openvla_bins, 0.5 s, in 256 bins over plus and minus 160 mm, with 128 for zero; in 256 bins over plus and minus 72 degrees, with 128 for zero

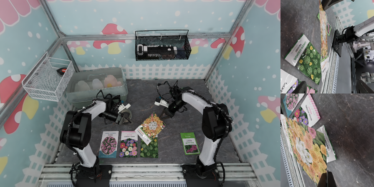R 138 160 847, -63 68 39, 37 -18 91, 1. L -59 179 795, 92 38 11, 20 -20 -96, 64. Camera 881, 0 -63 -78

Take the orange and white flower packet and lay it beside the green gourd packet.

127 135 115 131 125 124 0 155 139 128 128 128 128 172
